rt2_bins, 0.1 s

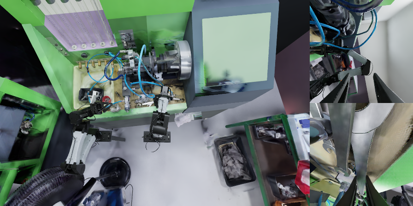R 278 -212 22, 19 34 -92, -94 -19 -26, 20. L 170 61 353, 33 -93 14, -19 8 98, 53. Camera -57 -218 1265, 25 1 -97, 1 -100 0

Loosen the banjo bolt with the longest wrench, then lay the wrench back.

0 126 128 130 130 127 128 255 128 128 128 128 128 128 114
